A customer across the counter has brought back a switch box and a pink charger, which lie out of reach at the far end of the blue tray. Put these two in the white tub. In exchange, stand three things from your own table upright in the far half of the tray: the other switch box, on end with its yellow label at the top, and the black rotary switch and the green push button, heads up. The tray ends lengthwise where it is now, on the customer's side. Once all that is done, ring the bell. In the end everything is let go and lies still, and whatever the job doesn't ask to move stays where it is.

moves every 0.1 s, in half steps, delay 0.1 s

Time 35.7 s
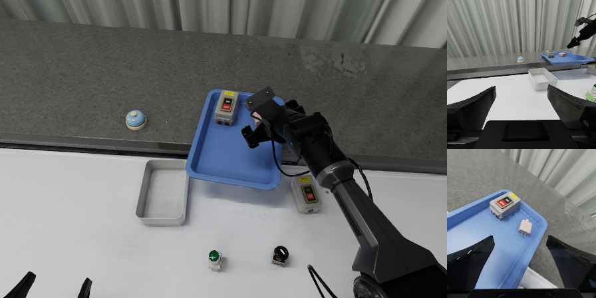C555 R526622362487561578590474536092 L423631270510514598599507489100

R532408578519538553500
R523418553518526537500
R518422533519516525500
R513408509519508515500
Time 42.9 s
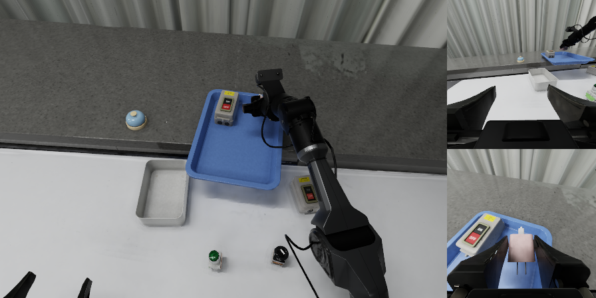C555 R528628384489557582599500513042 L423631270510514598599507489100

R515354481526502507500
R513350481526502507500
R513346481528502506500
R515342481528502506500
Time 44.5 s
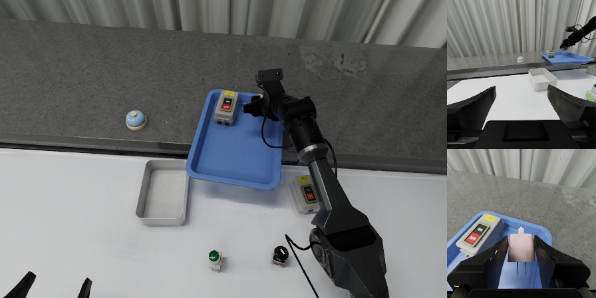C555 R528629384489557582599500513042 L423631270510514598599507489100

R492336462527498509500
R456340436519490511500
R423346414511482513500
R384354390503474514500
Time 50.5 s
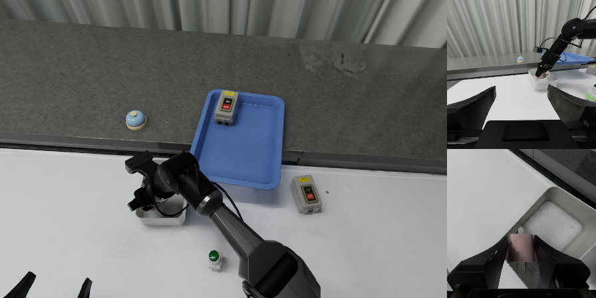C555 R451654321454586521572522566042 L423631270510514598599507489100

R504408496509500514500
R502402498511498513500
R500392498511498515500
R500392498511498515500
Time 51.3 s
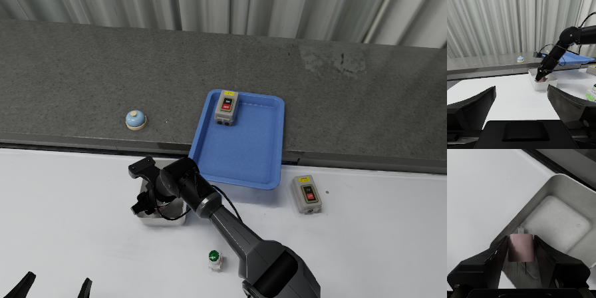C555 R451660321455587520572522565042 L423631270510514598599507489100

R500400498511498513500
R500398500511498513500
R498392500511498515500
R498396500511498515500
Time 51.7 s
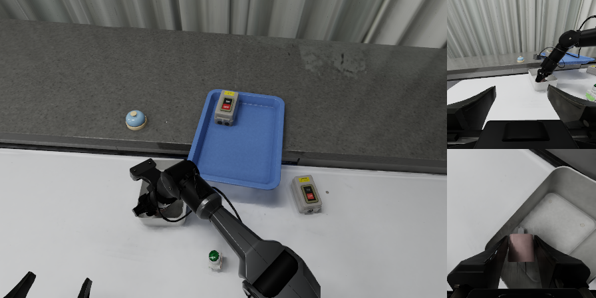C555 R451663321455587520572522565042 L423631270510514598599507489100

R498402500509498514500
R498396500509500514500
R498398500509500516500
R498400502509500514500
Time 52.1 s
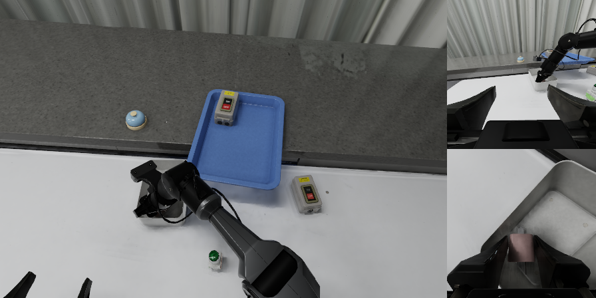C555 R451665321455587520572522566042 L423631270510514598599507489100

R496402502509498514500
R498404502509498514500
R498408502507498512500
R500500500500500500500
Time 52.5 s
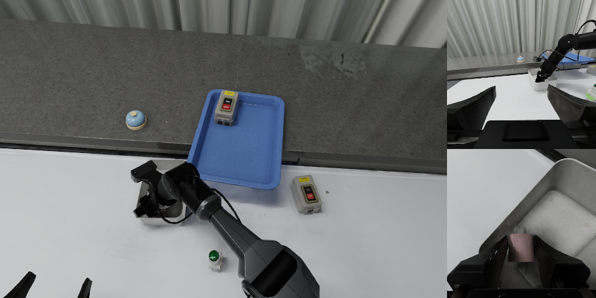C555 R451666321455587520572523566042 L423631270510514598599507489100

R500500500
R502488496
R507486490
R511488485496498496500
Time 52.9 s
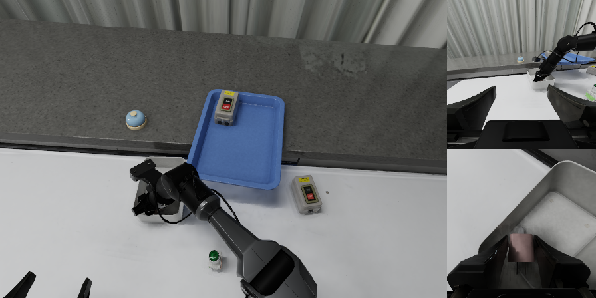C555 R449666323452585523572523566042 L423631270510514598599507489100

R513486485496498496500
R513488485494498496500
R515488483494496494500
R515488483494496494500
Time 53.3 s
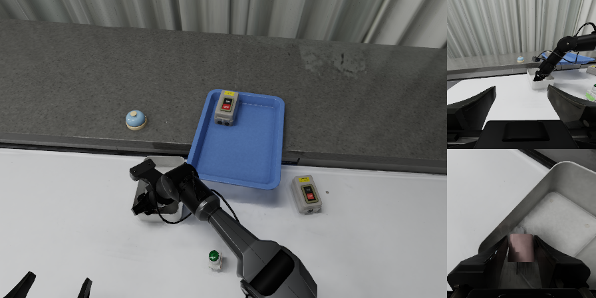C555 R449666324452584524572523566042 L423631270510514598599507489100

R507468488498498500514
R500450494500498506513
R502430492502498506508 L506472506496502498500
R503414488500496504500 L511446511490502499500
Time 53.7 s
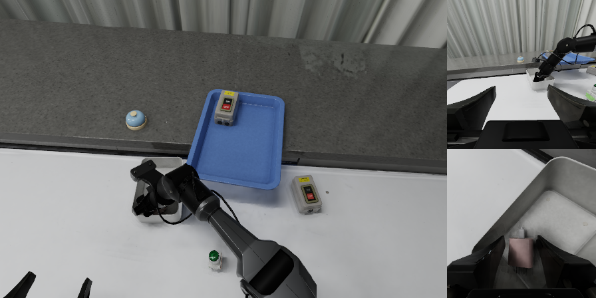C555 R449667324452584524572522565054 L423631270510515598599507488100

R507394486502498506500 L520400535484504497500
R509374485504498508500 L529354553484504495500
R509336487517500519500 L541336584484504495500
R510298491530500530500 L548338606484504495500
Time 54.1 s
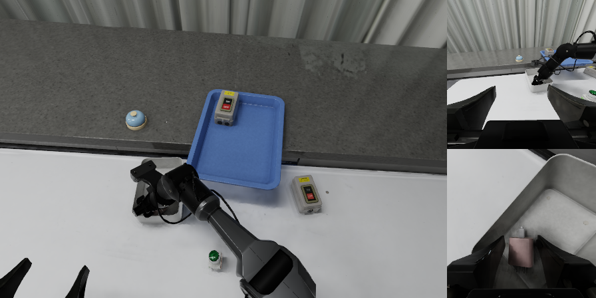C555 R450667323453586522572523565054 L425620275512526596599505486100

R529276484538508532500 L550362617486502495500
R523300489532508528500 L537402590494496498500
R541310478529514522500 L537408598496494498500
R582356458529524512500 L544412618496492498500
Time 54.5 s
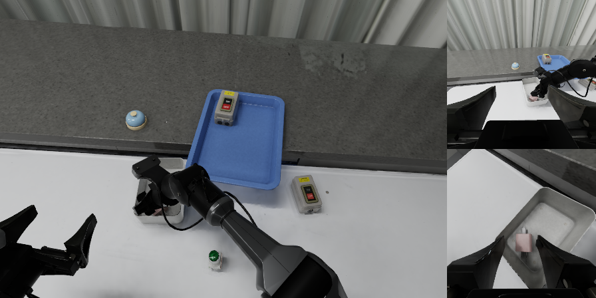C555 R453652321448579532573521565054 L432603292514535593599502484100

R623388439530534504500 L558406641496492498500
R642406430534526506500 L566418647498492498500
R644416428534516508500 L570430646500492500500
R640420426535494512500 L576440640506492500500
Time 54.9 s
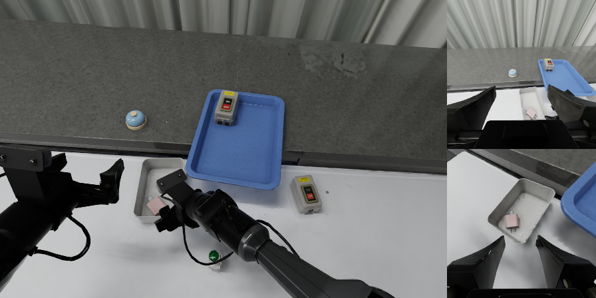C555 R473648310457577547582512556054 L443595315511542590599501487100

R625424439531486512500 L579446636510492499500
R596428459527484511500 L549448585512492499500
R586434463533492514500 L554446577516494497500
R586438457537504512500 L567440585520496495500
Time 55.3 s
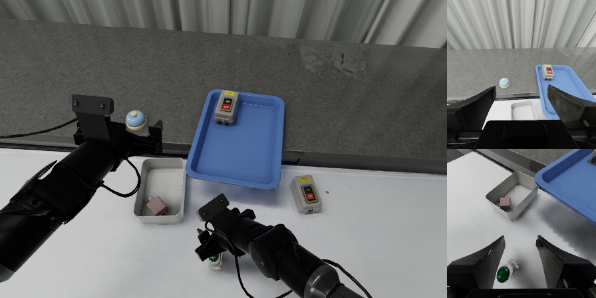C555 R492646299452572550578508563054 L456597336510544589599501489100

R566442470533504510500 L549436561520496495500
R537448488523504511500 L519434527516494495500
R510452501517498515500 L492422498516494497500
R522458493515504513500 L523424527520496495500
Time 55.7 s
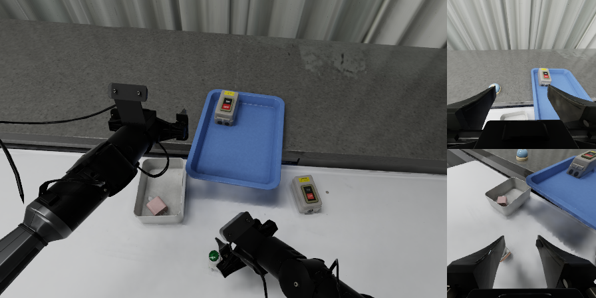C555 R501644295452565559578501562054 L466601347511543590599500488100

R539462480515510509500 L559436561524496493500
R556468469514522505500 L590456579526498491500
R548462469519522509500 L561448549522496493500
R562464461527534509500 L563444545524496491500
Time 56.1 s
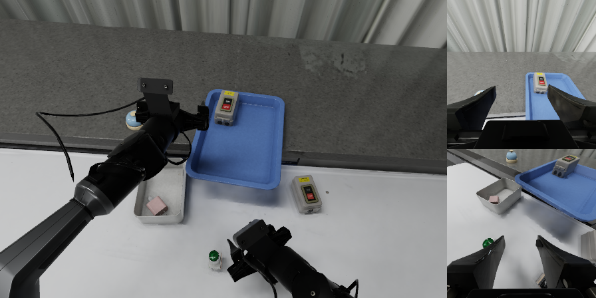C555 R510644293460562568585497553054 L478607358512540591599499487100

R577464448533546510500 L570440544527498489500
R599468441538556508500 L581448552529498488500
R603484448530556508500 L572450538527498489500
R598498459525550509500 L557438525527496489500
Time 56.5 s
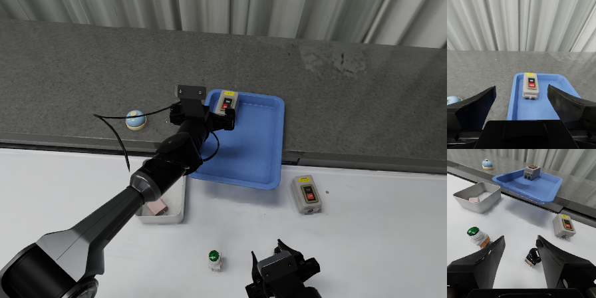C555 R524643284481550585595488528054 L493618367516537592599496484100

R561510481515532511500 L523404509526494491500
R526516499509516512500 L498376500526492491500
R496508508505502510500 L480358495524490491500
R484498507504494506500 L476354495524490491500
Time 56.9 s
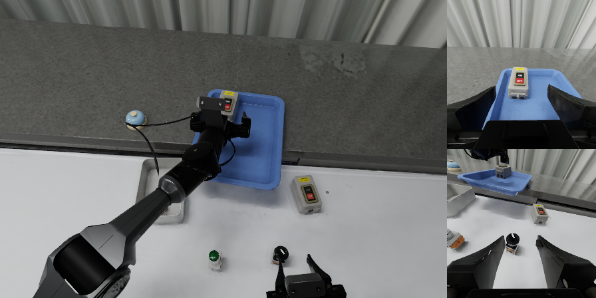C555 R537647280500544590599489505054 L502627370519536591598495482100

R482490507504492504500 L474358493524490493500
R482488505504492502500 L474362493522490493500
R482488505504490502500 L474364493522490493500
R480488505504490502500 L474364493522490493500
R480488505504490502500 L474364493522490493500
R480488505504490502500 L474364493522490493500
R480488505504490502500 L474362493522490493500
R480488505504490502500 L473362491522490493500
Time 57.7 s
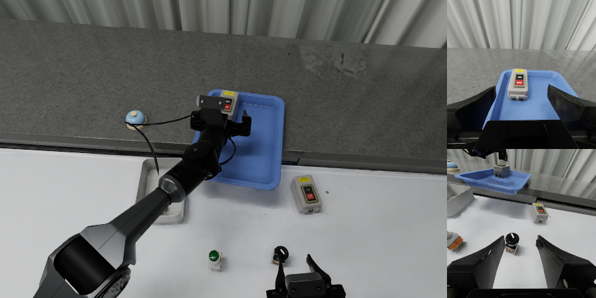C555 R538648281501544590599490504054 L502625370519535592598495482100

R480488505504490502500 L473376491520490495500
R480488503504490502500 L473386491518490495500
R482490503502492504500 L473390491518490495500
R488492503 L475388491518492495500
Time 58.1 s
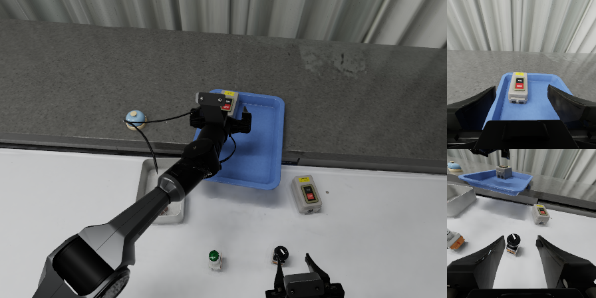C555 R537647281499543590599490506054 L502623370519533593598494482100

R490494503 L475390491518492495500
R490492503 L475390489516492495500
R490492503 L475390489516492495500
R492492500 L475390491516492495500
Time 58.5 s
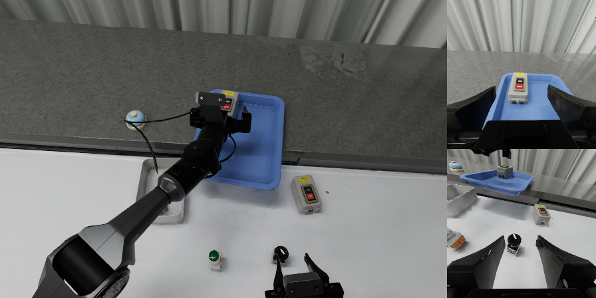C555 R536647281498543590599490507054 L502623370519533593598495482100

R492492500 L475392491516492495500
R490492501 L475392489516490493500
R490492501 L475392491516490493500
R492492500 L475392491516490493500
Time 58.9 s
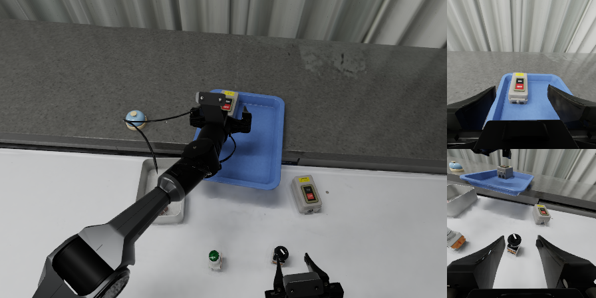C555 R536647281498543590599490507054 L502623370519533593598495482100

R492492500 L475392491518492493500
R490492501 L475394489516492495500
R490492501 L475396489516492495500
R492492500 L475396489516492495500
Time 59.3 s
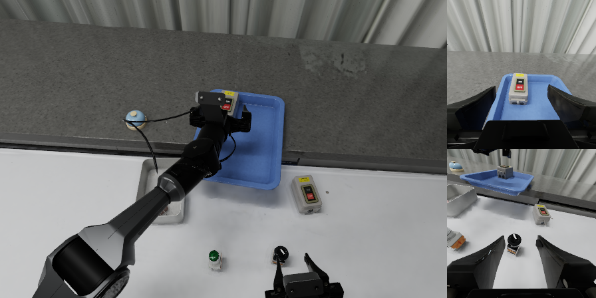C555 R536647281498543590599490507054 L502622370518532593598495482100

R490492501 L475396489516492495500
R492492500502498504537 L476410501516494497495
R492492500502498504537 L475426513516496499495
R490492501502498504523 L474448531516498503494
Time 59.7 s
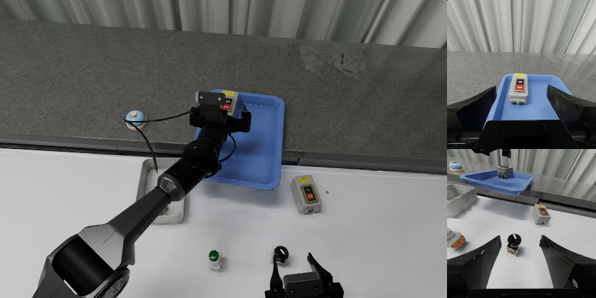C555 R536647281498543590599490507077 L502622371519532593598495482097

R490492501502498504505 L473466548514500507494
R492492502 L477464549514500505494
R494492502 L480454543516498501494
R494492502 L486434531516496497494
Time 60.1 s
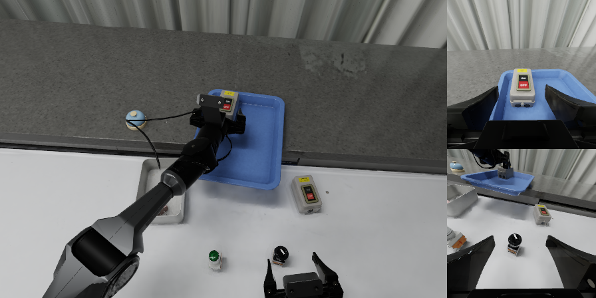C555 R536647281498543590599490508090 L501631377520533592598499479090

R494492502 L489420523516496495494
R494492502 L489406513516496495494
R494492502 L484398505516494493494
R494492502 L482394501516494493494
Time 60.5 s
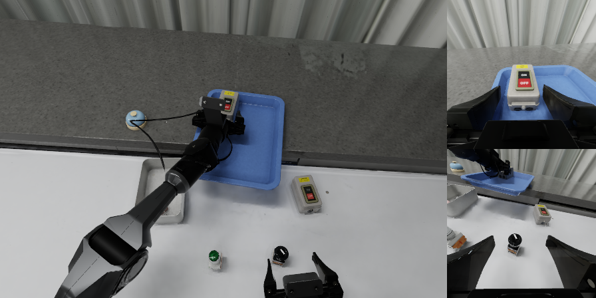C555 R536647281498543590599490507090 L502638381521533592597501477080

R494494502 L482390501516494493494
R494494502 L482390501516494493494
R496494502 L482390501516494493494
R496494500 L482392501516494493494
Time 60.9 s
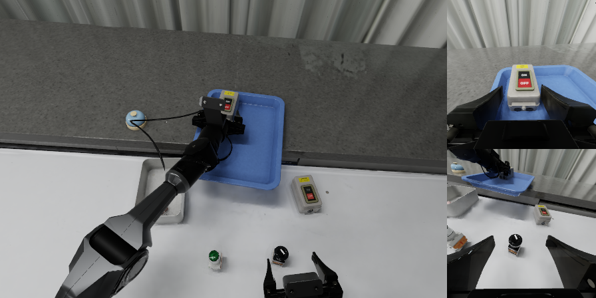C555 R536647281497543590599490508090 L502638382521533592597501477072

R496494500 L482394501516494493494
R496494500 L482394501516494493494
R496494500 L484392501516494493494
R496496500 L484390501516494493494
